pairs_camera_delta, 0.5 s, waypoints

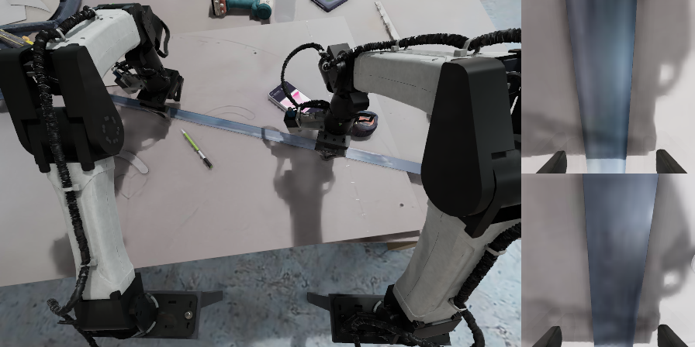R 165 -69 622, 2 42 91, 26 -88 40, 65. L -239 -176 674, 2 39 92, 27 -89 37, 62. Camera 564, -2 -40 -92

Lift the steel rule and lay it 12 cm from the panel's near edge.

R: position x=+0 y=+1 z=+7 rotation rx=+0.8 ry=+0.2 rz=+0.0 grip=-1 | L: position x=+0 y=+6 z=+5 rotation rx=-0.7 ry=+0.1 rz=+0.1 grip=+1
